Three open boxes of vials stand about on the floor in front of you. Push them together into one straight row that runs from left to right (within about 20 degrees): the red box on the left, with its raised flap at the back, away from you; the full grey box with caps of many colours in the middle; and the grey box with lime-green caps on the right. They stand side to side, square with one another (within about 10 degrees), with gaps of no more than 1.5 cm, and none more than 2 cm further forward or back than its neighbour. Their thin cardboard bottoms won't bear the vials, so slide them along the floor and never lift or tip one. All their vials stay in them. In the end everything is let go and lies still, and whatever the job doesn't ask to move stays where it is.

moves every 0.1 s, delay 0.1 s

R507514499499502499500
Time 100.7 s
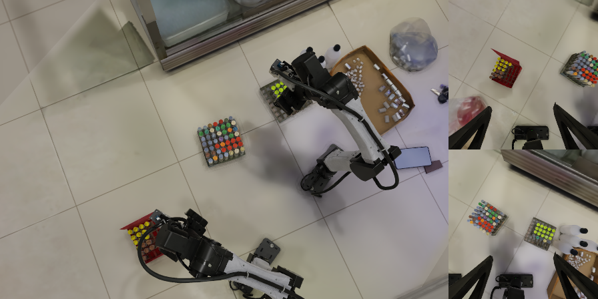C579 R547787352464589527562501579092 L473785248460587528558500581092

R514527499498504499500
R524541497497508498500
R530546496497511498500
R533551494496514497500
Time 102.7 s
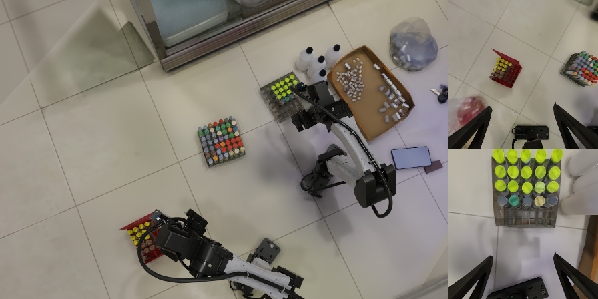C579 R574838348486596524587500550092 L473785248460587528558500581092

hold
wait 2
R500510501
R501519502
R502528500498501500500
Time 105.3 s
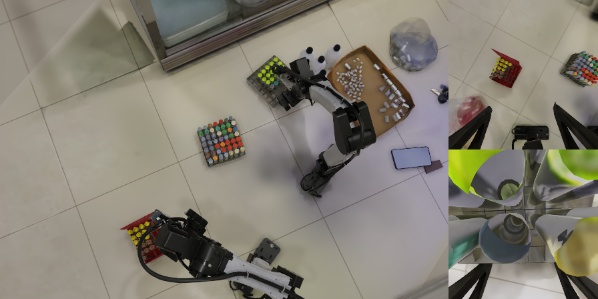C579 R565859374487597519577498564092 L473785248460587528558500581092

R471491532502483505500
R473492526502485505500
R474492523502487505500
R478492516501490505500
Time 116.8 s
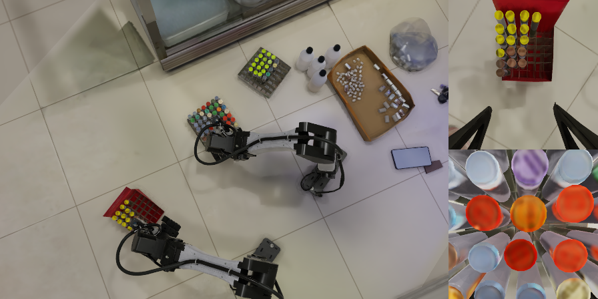C579 R502857327480593531585501553092 L451833243465591524554499584092

R515478488503500502500
R516466488 L505494515499507499500
R515461491 L510488530497513499500
R508453496500501503500 L514486550494526499500
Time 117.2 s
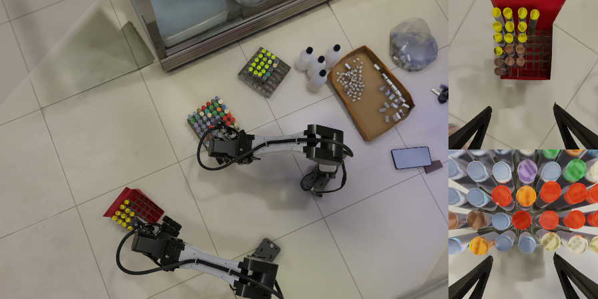C579 R505852324480592533584499554092 L452833243466591524554498584092

R498443498500501506500 L517489561492535499500
R505440508500499508500 L517498562490542498500
R518444516501496508500 L517506559490545497500
R531445523501492506500 L516509556492547498500
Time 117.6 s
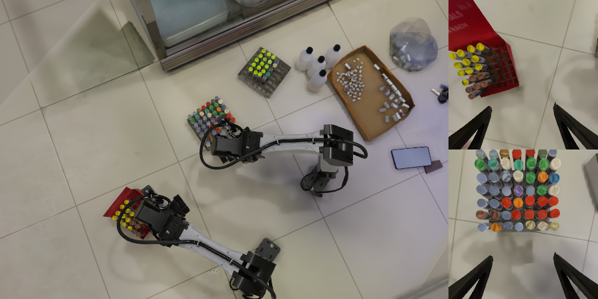C579 R509836324481592533584498554092 L458825263478593529582501557092

R536446528500489504500 L516509557495549498500
R537447526500486504500 L518510558498551498500
R535447524500483504500 L519511558500552497500
R535447522501481504500 L521512559503553497500
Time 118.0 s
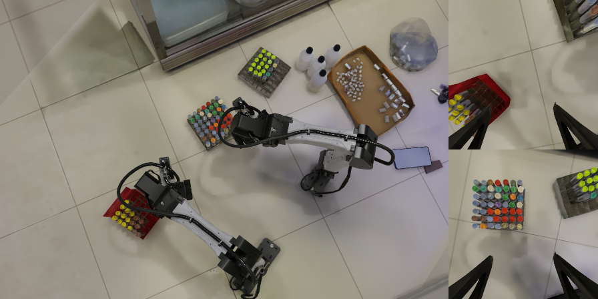C579 R521821333479592534583498556092 L461824277492595529598502518092

R534448522501479504500 L522513560505553497500
R534449521501479505500 L524516564508553497500
R533449520501478505500 L525518567510553497500
R528453516502480505500 L526522565511548497500
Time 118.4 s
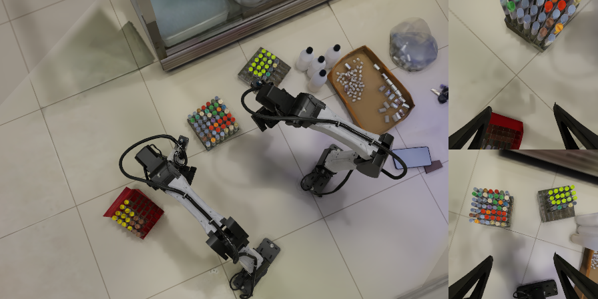C579 R536803345474591532575499566092 L465825297512594532592502460092

R523458512502481505500 L525524561512542497500
R517466508502483505500 L522526549509532497500
R512472507501485505500 L519528539507525497500
R503485502500488504500 L514524524504516496500
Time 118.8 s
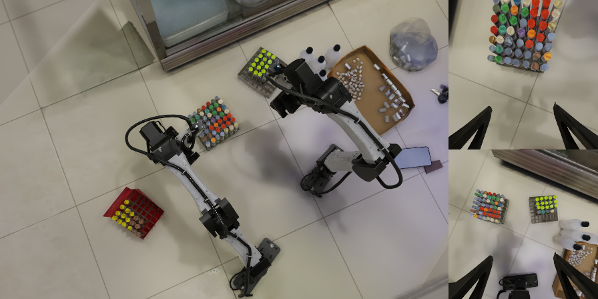C579 R547789351469590531568498573092 L469829316525591534569508428092

R498493499499491504500 L510519512502509496500
R496497496499493503500 L507515505500505496500
R496497496499495503500 L506514504499503496500
R497498496499496503500 L506515504499502496500
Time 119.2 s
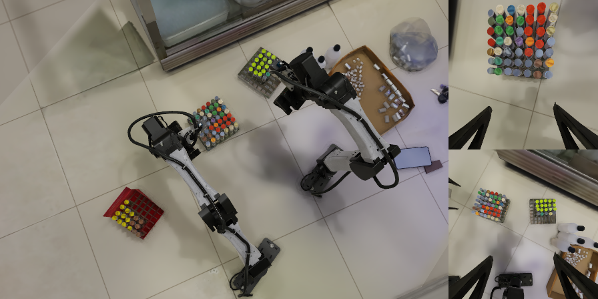C579 R547787353467590529564498577092 L470831319527590535562511423092

R497498496499497504500 L506516504499502495500
R498498497499498503500 L506516502498502496500
R499498498 L504512502499501497500
R500498498 L503505501
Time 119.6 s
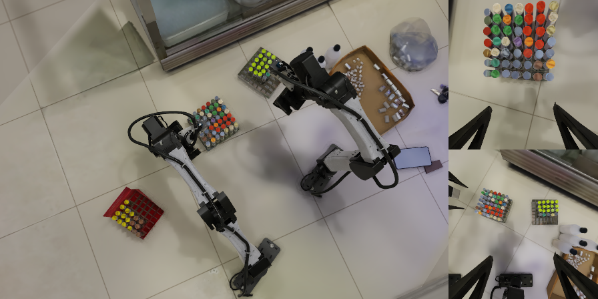C579 R547787352465590527562500579092 L471833320530589534562509422092

L502501500
L501501499
hold
hold
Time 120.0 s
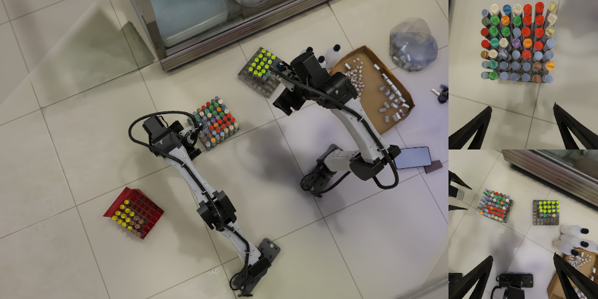C579 R546787351464589527561501579092 L471834320532589533561508421092

hold
hold
hold
hold
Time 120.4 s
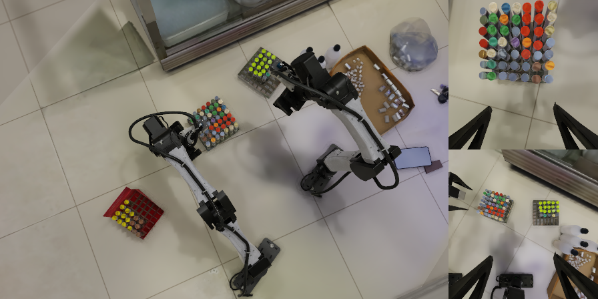C579 R547786351464589527561501579092 L472835320532589533561507421092

L500498500
hold
L500497500
L499497500
L499497500
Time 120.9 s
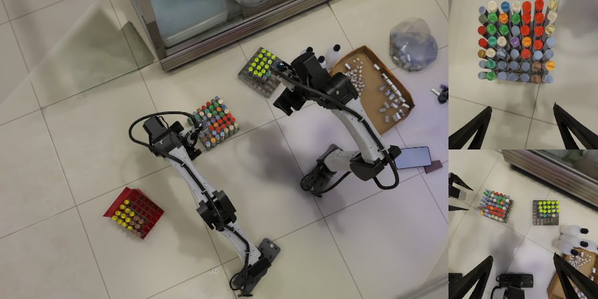C579 R547786351464589527561501579092 L472835320532589533561507421092

L500497500
L499497500
L500497500
L500502502501500499500
L500508504502500498500
L501516505501501497500
L502523504499501495500
L502528504498501494500
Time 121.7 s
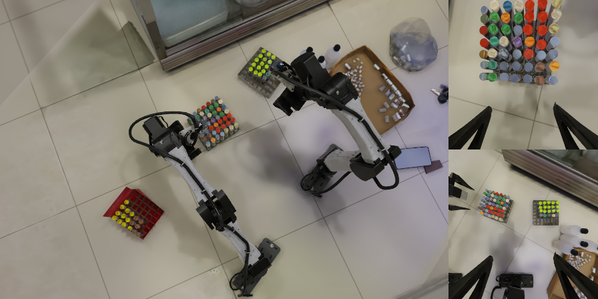C579 R547786351464589527561501579092 L471837321532588535561509421092

L502536504496501493500
L501540504495501494500
L500537503495502495500
L500530503497502496500
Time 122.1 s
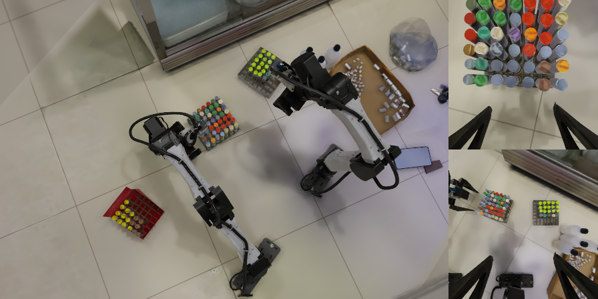C579 R547786351464589527561501579092 L472844322537587532561503421092

L500526503498502498500
L501524502498501497500
L502524501497501497500
L505525502497501497500
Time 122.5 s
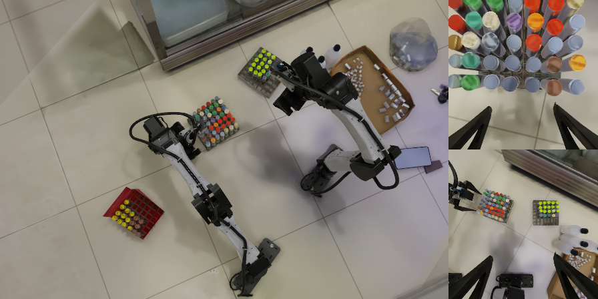C579 R547786351464589527561501579092 L471848322538587530561501421092

L507524504498501497500
L511520507498501498500
L516519507496501497500
L519517509496500497500
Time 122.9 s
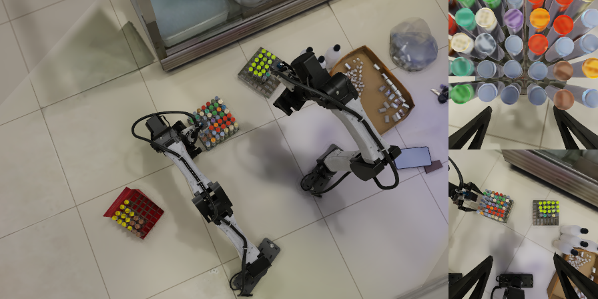C579 R547786351464589527561501579092 L473850325538587530559502420092

L520516511496499497500
L520516513497498497500
L524515515497497497500
L533515521496497498500
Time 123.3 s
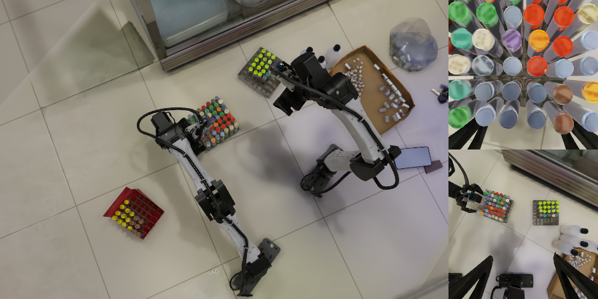C579 R547786351464589527561501579092 L476850327537588529560501420092

L543515526495497499500
L556516531495495498500
L566517532495493497500
L574517531495491494500
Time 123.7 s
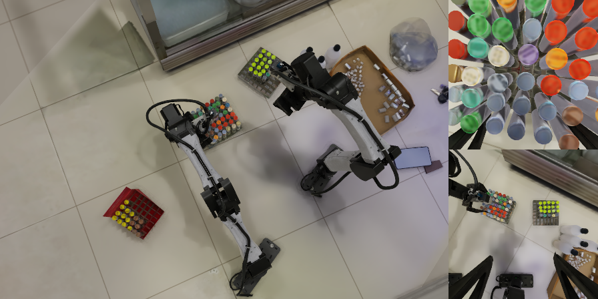C579 R547786351464589527561501579092 L481849333529590531565505424092

L500500500500500500500
L500500500500500500500
L497501499501503499500
L498502501
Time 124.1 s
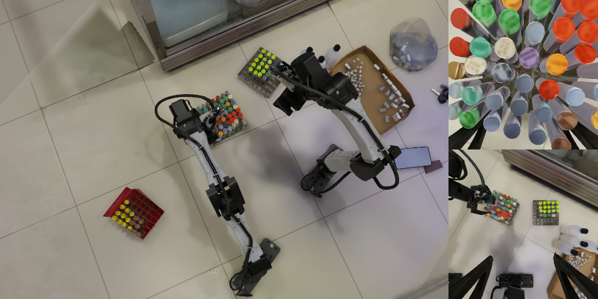C579 R547786351464589527561501579092 L485849335527591531566506426092

L497502500
L496502500
L496502500
L497502500
